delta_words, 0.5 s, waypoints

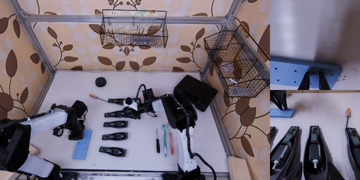R -59 831 509, -91 42 -1, 0 2 100, 41. L -297 836 362, 0 100 1, -11 -1 99, 13. Camera 862, 0 77 64, 100 0 0

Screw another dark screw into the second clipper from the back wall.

R right 0 tipaway 0 close 5 L down 2 near 1 tipnear 1 close 1
